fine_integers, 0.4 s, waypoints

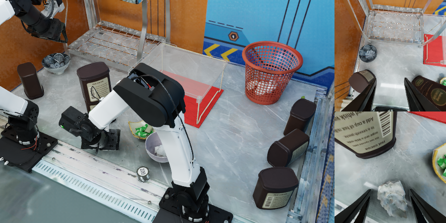R 99 62 13, 53 23 -81, 39 -92 -1, 77. L 260 334 252, 58 5 -81, 9 -100 0, 57. Camera -437 -434 807, 66 32 -68, 44 -90 0
9861,6208,1285,-28201,-5673,-8999,7746,25958,33393,25206,-29628,-1248,-9462,5699

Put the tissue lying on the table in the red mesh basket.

9963,6093,1304,-28188,-5673,-9128,3570,25940,33379,25219,-29628,-1239,-9464,5738
